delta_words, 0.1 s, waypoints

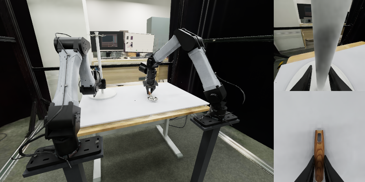R 95 326 802, -2 97 24, 99 -1 12, 24. L -261 247 818, 2 13 99, 100 -1 -2, 41. Camera 341, 0 36 93, 100 0 0

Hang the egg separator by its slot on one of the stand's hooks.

R right 0 tipaway 0 close 24 L down 29 near 8 tipnear 5 open 1
